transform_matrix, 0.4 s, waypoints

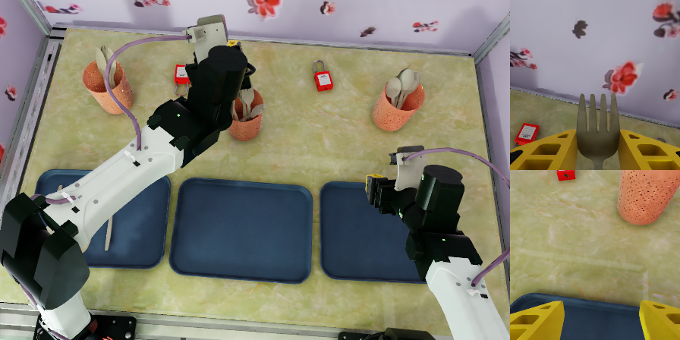R 338 -289 116, 73 11 -68, 16 -99 0, 52. L 514 62 270, 94 5 -33, 12 -97 19, 26. Camera 57 -23 879, 34 1 -94, 7 -100 1
right matrix: 0.667 0.156 0.728 0.338 0.107 -0.988 0.114 -0.289 0.737 0.002 -0.676 0.116; gripper: 0.052
left matrix: 0.307 0.120 0.944 0.514 0.223 -0.973 0.051 0.062 0.925 0.195 -0.326 0.270; gripper: 0.026

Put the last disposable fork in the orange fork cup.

right gripper: 0.053
left matrix: 0.209 0.142 0.968 0.502 0.103 -0.987 0.123 0.031 0.973 0.074 -0.221 0.200; gripper: 0.000
